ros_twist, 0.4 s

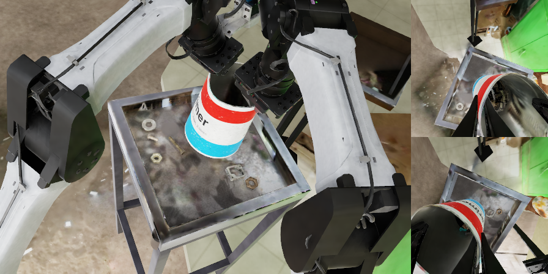R 431 -90 193, 23 -2 -97, -51 -85 -10, 8. L 497 -7 191, 34 -35 -87, -55 -83 12, 12. Camera -3 -3 694, 56 -2 -83, 23 -96 18

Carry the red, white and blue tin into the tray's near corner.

right_twist: {linear: {x: 0.001, y: 0.000, z: -0.001}, angular: {x: 0.01, y: 0.00, z: 0.00}}
right_gripper: {position: 0.000}
left_twist: {linear: {x: -0.001, y: -0.001, z: -0.001}, angular: {x: 0.00, y: -0.01, z: 0.00}}
left_gripper: {position: 0.000}
